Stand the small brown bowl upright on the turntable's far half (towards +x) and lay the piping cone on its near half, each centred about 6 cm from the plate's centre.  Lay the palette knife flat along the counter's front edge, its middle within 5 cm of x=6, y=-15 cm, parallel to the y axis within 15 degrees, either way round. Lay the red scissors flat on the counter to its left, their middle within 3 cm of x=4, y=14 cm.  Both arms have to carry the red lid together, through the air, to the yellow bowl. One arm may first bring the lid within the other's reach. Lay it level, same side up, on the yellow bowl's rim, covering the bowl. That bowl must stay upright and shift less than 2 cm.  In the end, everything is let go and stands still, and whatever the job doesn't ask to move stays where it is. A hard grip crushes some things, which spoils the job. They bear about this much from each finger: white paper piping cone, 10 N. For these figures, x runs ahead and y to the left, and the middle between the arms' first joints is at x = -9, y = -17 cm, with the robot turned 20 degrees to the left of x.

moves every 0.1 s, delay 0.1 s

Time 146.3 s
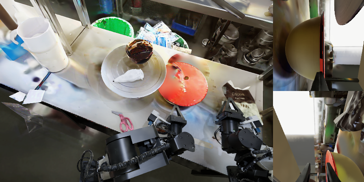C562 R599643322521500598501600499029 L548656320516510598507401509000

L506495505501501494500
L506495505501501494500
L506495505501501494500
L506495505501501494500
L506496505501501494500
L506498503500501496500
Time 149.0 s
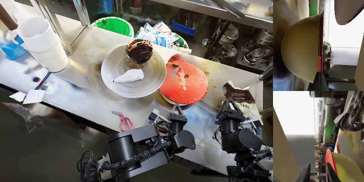C562 R599643322521500598501600500029 L549656321516509598503400509000

L486480467498503506512
L496463473498507501525
L502459475497510500517
L503467481498508499518
L506473486499507498510
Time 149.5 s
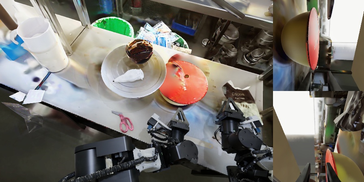C562 R599643322521500598501600500029 L548644310525512596505401511032

L506481491500505498508
L504485493500504497500
L503485494500503496500
L503485495500502496500
L503486495501502496500
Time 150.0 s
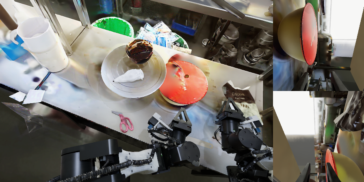C562 R599643322521500598501600500029 L549643309528513595507401512039

L503486495501502495500
L503486495501502495500
L503486495501502495500
L502487496501501495500
L502491498501501496500
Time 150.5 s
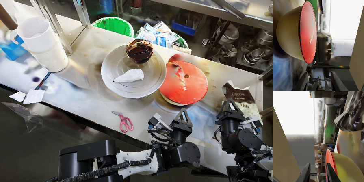C562 R599643322521500598501600500029 L549640308530512595505401511039

L501495499
L501496500
L501497500
L501498500
hold
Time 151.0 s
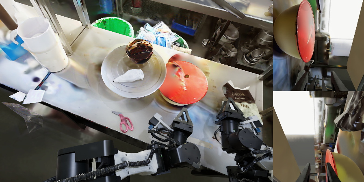C562 R599643322521500598501600500029 L550639307530511595503401511039

hold
hold
hold
hold
hold
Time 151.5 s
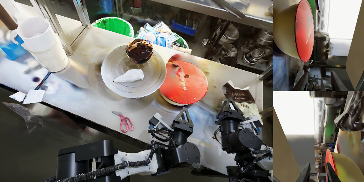C562 R599643322521500598501600500029 L550639307530511595503401510039

hold
hold
hold
hold
hold
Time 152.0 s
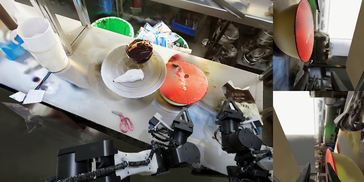C562 R599643322521500598501600500029 L550639307530511595503401510039

hold
hold
hold
hold
hold
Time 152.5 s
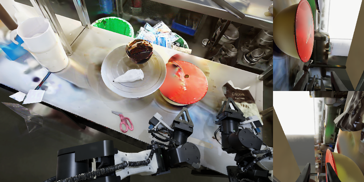C562 R599643322521500598501600500029 L550639307530511595503401510039

done
